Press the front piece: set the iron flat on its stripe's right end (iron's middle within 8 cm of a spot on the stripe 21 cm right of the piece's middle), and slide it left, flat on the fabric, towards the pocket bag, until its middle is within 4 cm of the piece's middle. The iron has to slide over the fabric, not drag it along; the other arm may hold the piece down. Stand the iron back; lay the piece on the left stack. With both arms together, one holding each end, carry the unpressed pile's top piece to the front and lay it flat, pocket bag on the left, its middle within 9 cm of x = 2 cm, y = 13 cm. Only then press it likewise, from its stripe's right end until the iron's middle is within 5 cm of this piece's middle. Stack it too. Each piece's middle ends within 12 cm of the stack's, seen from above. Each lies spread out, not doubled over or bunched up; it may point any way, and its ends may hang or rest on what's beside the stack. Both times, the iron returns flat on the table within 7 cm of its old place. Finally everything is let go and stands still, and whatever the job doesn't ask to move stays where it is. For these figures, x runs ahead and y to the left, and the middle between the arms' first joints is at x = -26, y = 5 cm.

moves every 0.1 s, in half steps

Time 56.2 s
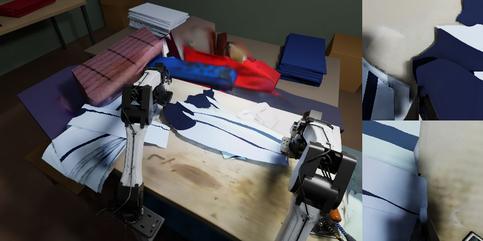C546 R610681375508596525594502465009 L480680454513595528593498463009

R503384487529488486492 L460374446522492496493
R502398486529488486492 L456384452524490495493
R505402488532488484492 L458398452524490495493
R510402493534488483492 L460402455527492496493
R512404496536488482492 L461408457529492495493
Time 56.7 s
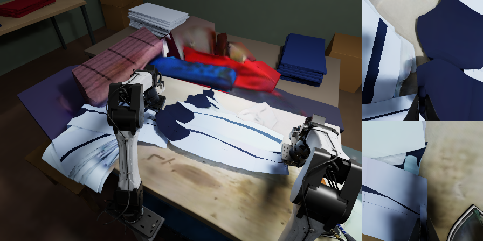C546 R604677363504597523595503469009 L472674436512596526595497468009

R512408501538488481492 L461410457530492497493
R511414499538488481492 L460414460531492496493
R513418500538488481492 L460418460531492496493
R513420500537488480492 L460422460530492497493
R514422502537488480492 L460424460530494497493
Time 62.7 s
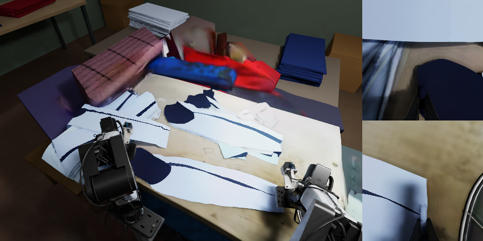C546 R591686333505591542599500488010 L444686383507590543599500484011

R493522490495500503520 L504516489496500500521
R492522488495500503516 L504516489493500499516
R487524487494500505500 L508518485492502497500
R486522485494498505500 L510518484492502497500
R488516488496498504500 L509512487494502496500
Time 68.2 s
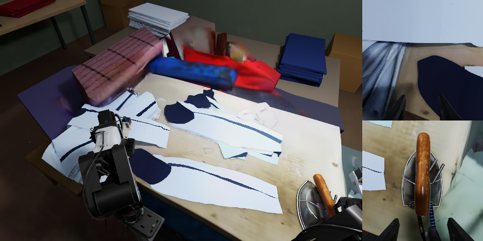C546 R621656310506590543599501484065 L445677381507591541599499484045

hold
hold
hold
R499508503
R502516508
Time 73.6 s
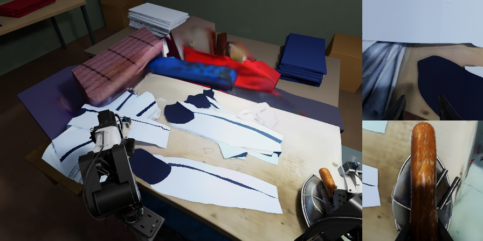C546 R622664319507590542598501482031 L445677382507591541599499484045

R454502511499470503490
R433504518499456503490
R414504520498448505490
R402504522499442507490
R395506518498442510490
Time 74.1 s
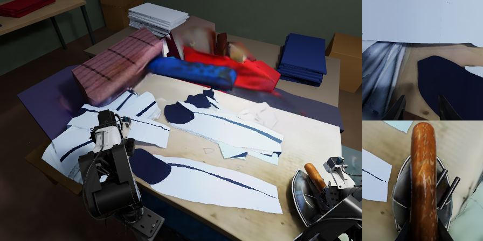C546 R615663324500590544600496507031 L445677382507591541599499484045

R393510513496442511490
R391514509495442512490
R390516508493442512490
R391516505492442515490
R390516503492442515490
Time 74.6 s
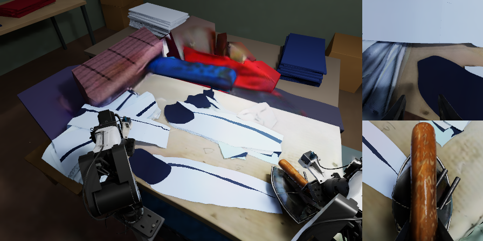C546 R602662329488590541591494540031 L445677382507591541599499484045

R389514501491442518490
R386514500491442518490
R386512499489440519490
R384514499489442519490
R385516501487444520490
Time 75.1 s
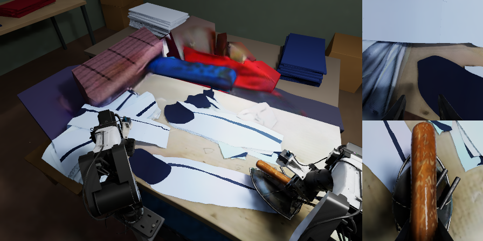C546 R589663334478591535573492567031 L445677382507591541599499484045

R387522502486450521490
R395526500486456521490
R407530497484464521490
R419534493482470522490
R426536490482476522490
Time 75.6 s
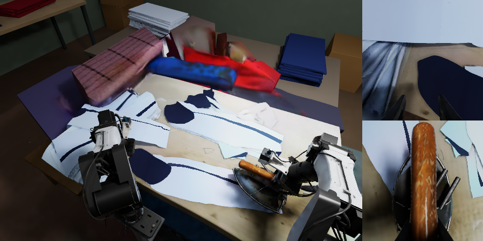C546 R578664339472591531559491580031 L445677382507591541599499484045

R431534487482478522490
R434532484481480520490
R435534481481480520490
R440532478479482521490
R439534476479482521490
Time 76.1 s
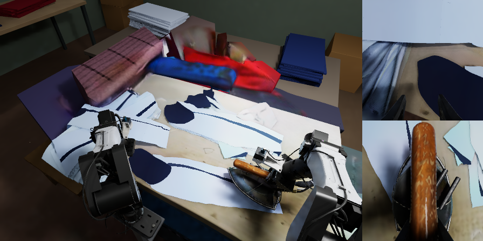C546 R575665342471591530554490583031 L445677382507591541599499484045

R439534476479482521490
R437534477479482521490
R441532476479482521490
R446530471479484521490
R449528469479486521490
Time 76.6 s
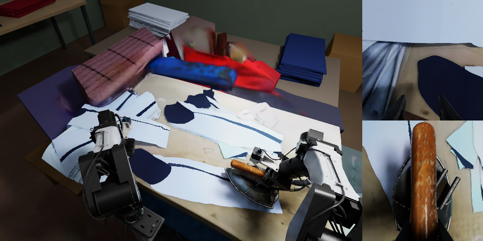C546 R573666343470591529552490585031 L445677381507591541599499484045

R451528468479486521490
R451528468479486521490
R451528468479486521490
R453524468481488520490
R460516469484492517490
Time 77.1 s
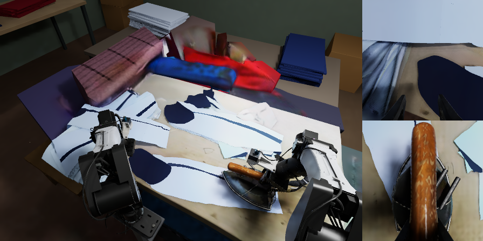C546 R571668342467591524548495587031 L445677381507591541599499484045

R468506471487496515490
R472502476489498514490
R475502481491500513490
R476502483493500512490
R478500486495500512490
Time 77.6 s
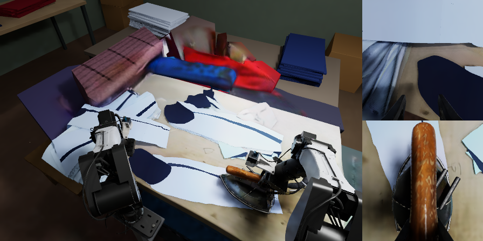C546 R569669340465592520547499588031 L445677381507591541599499484045

R482498491496500511490
R487496497500502509490
R489494501502502508490
R490494503504502507490
R491494504504502507490
R491500504504502507490
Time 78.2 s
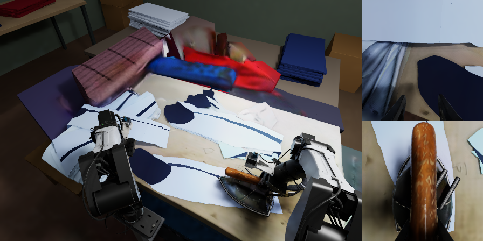C546 R568670338464592518547501588031 L445677381507591541599499484045

R491504504504502507490
R487516506504500507490
R487526509504500507490
R477528516506500508490
R467526523508502507490
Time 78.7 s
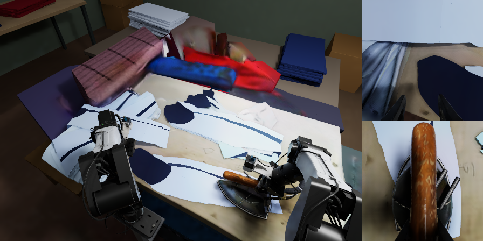C546 R567673337463591517547502588031 L445677381507591541599499484045

R450518529508502507490
R430518530508500507490
R415518531506498508490
R409518532504498509490
R408518530504498509490
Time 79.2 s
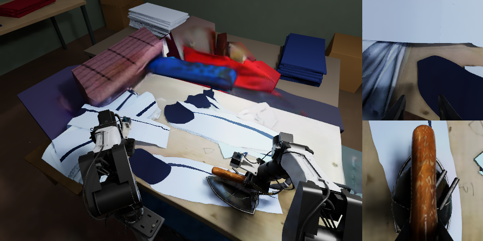C546 R555673342462590520546500589031 L445677381507591541599499484045

R410518529504498509490
R409516527504500507490
R407516528504498507490
R405516529504498507490
R408516530505498506490
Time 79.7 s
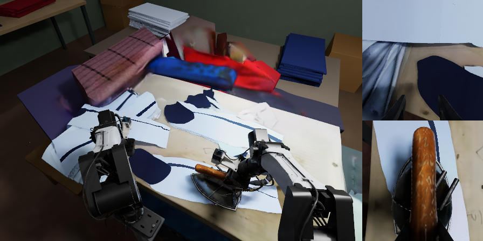C546 R539673345460589519546501589031 L445677381507591541599499484045

R411514533507498505490
R409512538509496505490
R398508542510494506490
R388506544511490508490
R378504547512488512490
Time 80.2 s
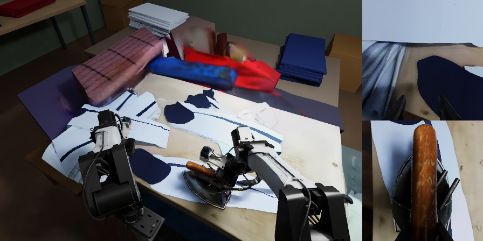C546 R530673347464591520550501587031 L445677381507591541599499484045

R379502549514486515490
R387502547515486517490
R399500548515486517490
R401500547517486516490
R397498549518484518490
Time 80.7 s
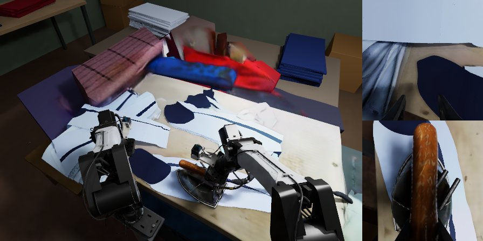C546 R524673349465592519551502586031 L445677381507591541599499484045

R394498548520482519490
R394498548520482519490
R396498547521480521490
R396496547521480521490
R393496546522480522490
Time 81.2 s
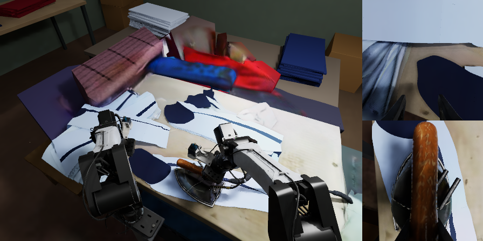C546 R522673349467592519552502586031 L445677381507591541599499484045

R392496547522480522490
R393496546522480522490
R398496546522478522490
R401496544522478522490
R406496544520478523490
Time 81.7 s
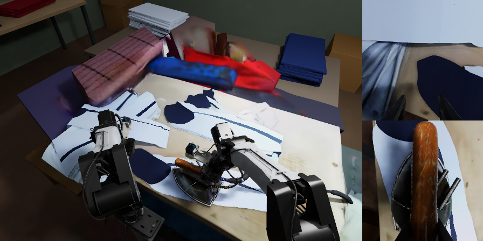C546 R520673350467592519552501585031 L445677381507591541599499484045

R406496544522480522490
R406496544522480522490
R406496544522480522490
R408496543522478522490
R413492541522480522490
R420490537522482522490
R439482530522484522490
R456474524522488522490
R480464514520492522490
R503454505520496522490
R526444498519502520490
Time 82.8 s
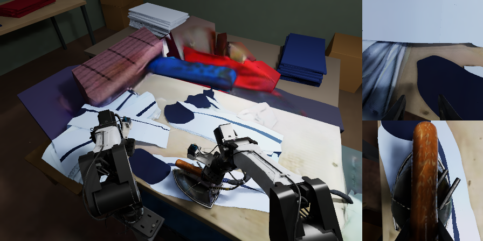C546 R521673347463591517552505586031 L445677381507591541599499484045

R545436500521506514490
R560430508525512510490
R570424524531514505490
R576418536538520504490
R578418540538524501490
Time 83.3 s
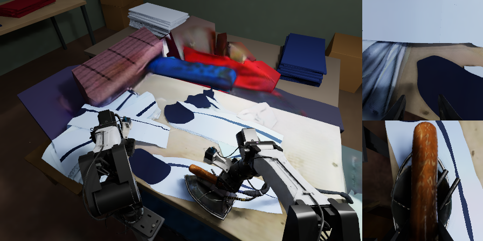C546 R534667338461591515560513579031 L445677381507591541599499484045

R582426535535532498490
R586434529531536496490
R592442524526540494490
R596448524523542493490
R602454521522544491490
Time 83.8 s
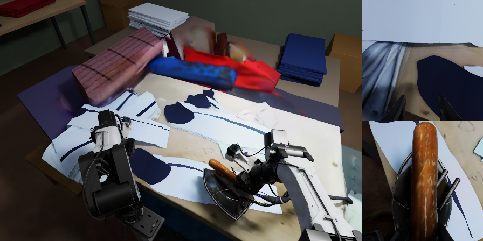C546 R548661334465591524575512565031 L445677381507591541599499484045

R605458522522542489490
R608462520522540487490
R612466518522538487490
R617470516522534485490
R618472513521532483490
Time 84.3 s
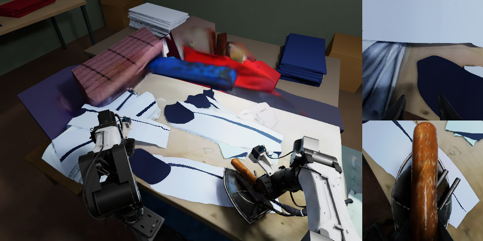C546 R563659330470591530587513548031 L445677381507591541599499484045

R619472510518532482490
R621472509517530480490
R623474509515532481490
R627474509513532480490
R633474508513532480490
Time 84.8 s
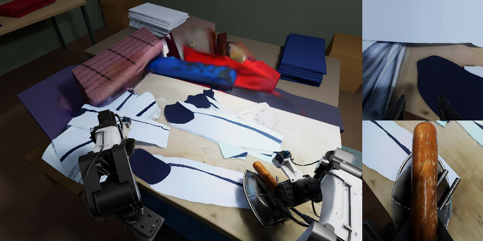C546 R579660325476591534594512533031 L445677381507591541599499484045

R637472506510532479490
R640472502509534478490
R640474498507534479490
R637480493505534479490
R638484490503534479490
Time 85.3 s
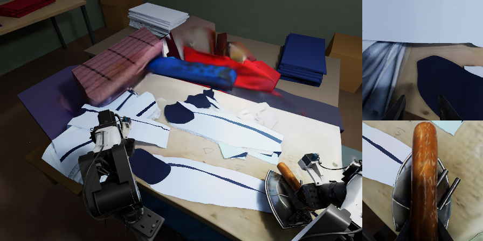C546 R596660322482591538598512517031 L445677381507591541599499484045

R611482494503528479490
R605488495505526478490
R601492492502524477490
R603496492501524479490
R595492493502522477490
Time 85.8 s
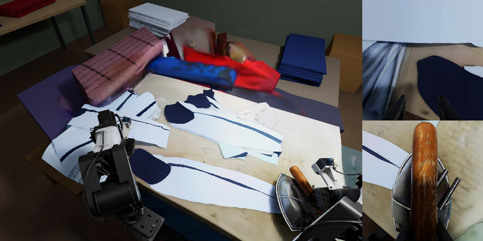C546 R604663320484591539599513509031 L445677381507591541599499484045

R592490497503520474490
R588488497503518474490
R584492494502518477490
R583494492500518478490
R581494493500518478490
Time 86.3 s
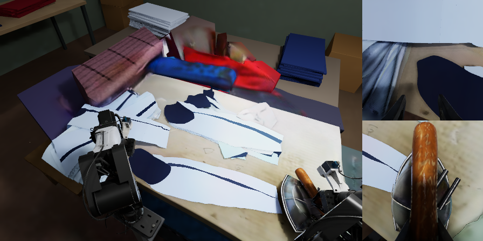C546 R608665320486591539599512506031 L445677381507591541599499484045

R578488495500516478490
R575488494500516478490
R577490493500518478490
R576490491500518478490
R574488492500516478490
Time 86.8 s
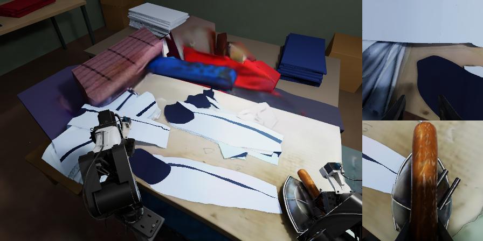C546 R611666320487591540599512505031 L445677381507591541599499484045

R570486492500516478490
R566484494500516478490
R562482494498516479490
R562482494498514479490
R562482494498514479490
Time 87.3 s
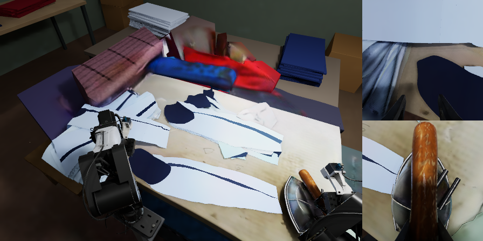C546 R612667319488591540599511504031 L445677381507591541599499484045

R560482495498514479490
R552486497499512480490
R538492497499508485490
R523496497497504490490
R509498500
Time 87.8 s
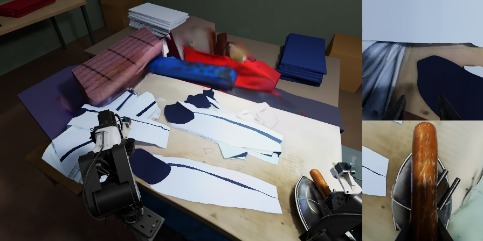C546 R619665319498591540600503498031 L445677381507591541599499484045

hold
hold
R501512502
R501526502
R500538500
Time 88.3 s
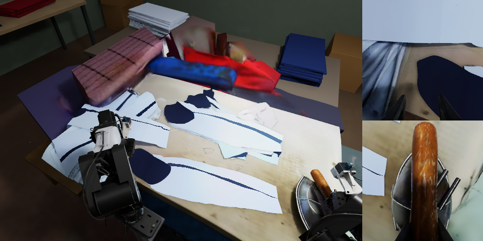C546 R620665319499592540600502498031 L445677381507591541599499484045

R499546498
R494550496
R491550495
R488546495
R489540496
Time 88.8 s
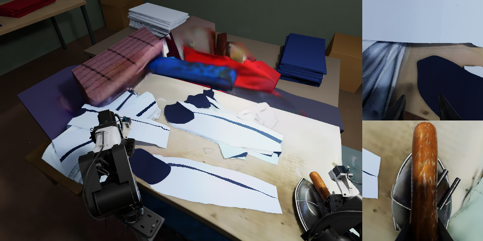C546 R620670319500592540600501497031 L445677381507591541599499484045

R488538495
R488538495
R488538493
R486534494
R486530494
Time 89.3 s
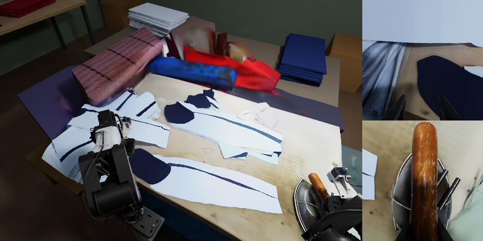C546 R621672319500591540600501497031 L445677381507591541599499484045

R486526494
R486524494
R485524492
R486520494
R488516493
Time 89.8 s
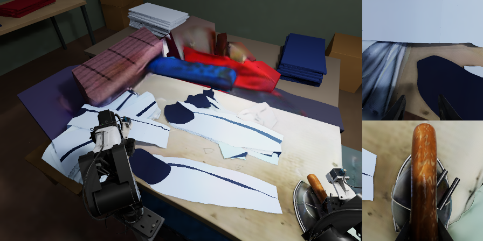C546 R620674319500591541600501498031 L445677381507591541599499484045

R488514493
R488514493497500504540
R488514493497500504540
R489514492496500504538
R482532478485500510507
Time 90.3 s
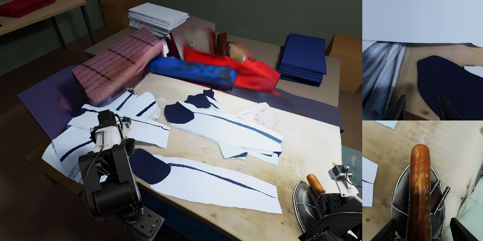C546 R622670322504588548600496499073 L445677381507591541599499484045

R480540472480502514500
R482538473482502513500
R486532476483502511500
R489520483487502506500
R496502488492502502500
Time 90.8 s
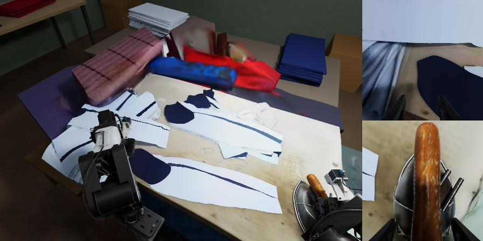C546 R619675319499591542600501499074 L445677381507591541599499484045

R500490491
R504472489
R507454488503500496500
R511430486505500493500
R511414486507500492500
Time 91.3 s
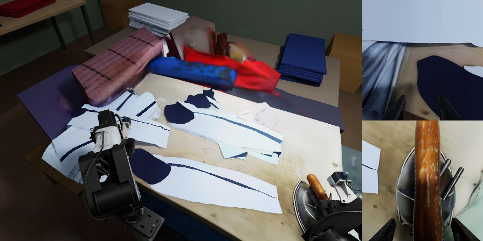C546 R619672315498592539600504497074 L445677381507591541599499484045

R497414495507500492500
R484424504505500493500
R461448520504502496496
R451464531504504496500
R439482544505506497494
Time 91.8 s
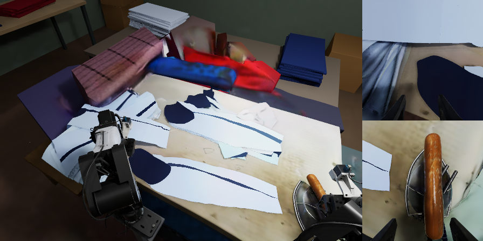C546 R614663316500592540600501498071 L445677381507591541599499484045

R434498546504510498500
R441510547504514498493
R451514551504514496494
R460522551507516492490
R467526550509516491493
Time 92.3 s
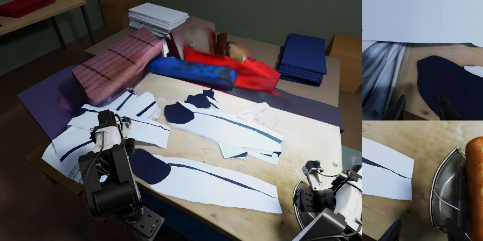C546 R598669322498593536600504496058 L445677381507591541599499484045

R485512541509516491500
R495508540511514490493
R498506541513514489493
R490512538512510492500
R494502534512508492500
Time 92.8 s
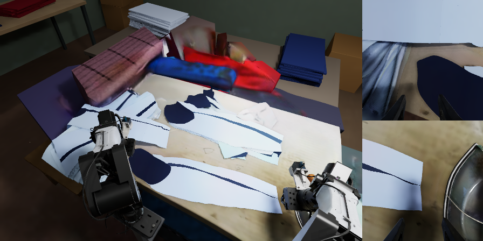C546 R592676326500594535600504491050 L445677381507591541599499484045

R501494533513508491494
R503494532513508491494
R499494530512506492500
R499494530512504492500
R501492529512504492500
